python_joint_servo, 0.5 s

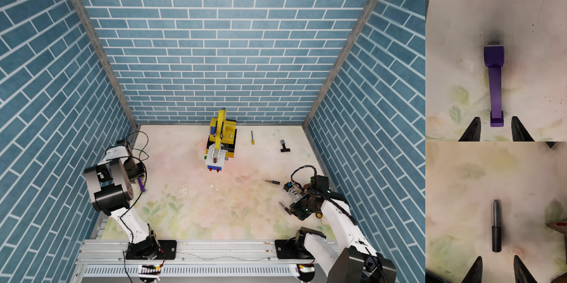R joints -16 53 27 -54 -11 -49, 153 -314 56, 21 14 -97, 56 -83 0, 36. L joints 23 105 71 -56 0 -7, 300 431 53, 0 0 -100, 49 -87 0, 35. Camera -130 62 874, 64 -1 -77, 0 -100 1
right.servo_j([-0.271, 0.917, 0.474, -0.948, -0.200, -0.848])
right.gripper.move(0.036)
left.servo_j([0.394, 1.833, 1.245, -0.984, -0.009, -0.116])
left.gripper.move(0.035)

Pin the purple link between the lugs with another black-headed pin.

right.servo_j([-0.261, 0.961, 0.390, -0.805, -0.198, -0.838])
left.servo_j([0.394, 1.872, 1.191, -0.881, -0.005, -0.135])
left.gripper.move(0.034)
